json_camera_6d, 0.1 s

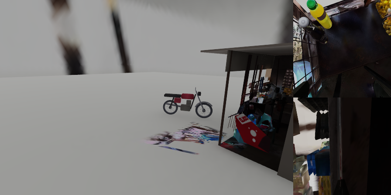R 4024 53 4516, -34 -20 92, 0 98 21, 2. L 3377 -168 4093, -16 77 62, 95 -4 30, 92. Camera 1053, 0 -97 -22
{"right": {"position": [4.024, 0.053, 4.516], "rotation": [0.939, -0.069, 0.338, -0.003, 0.978, 0.208], "gripper": 0.002}, "left": {"position": [3.377, -0.168, 4.093], "rotation": [-0.256, -0.634, 0.729, 0.954, -0.043, 0.297], "gripper": 0.092}}

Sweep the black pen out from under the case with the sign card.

{"right": {"position": [4.014, 0.049, 4.507], "rotation": [0.873, -0.094, 0.478, -0.006, 0.979, 0.203], "gripper": 0.000}, "left": {"position": [3.377, -0.168, 4.093], "rotation": [-0.256, -0.635, 0.729, 0.954, -0.043, 0.297], "gripper": 0.092}}
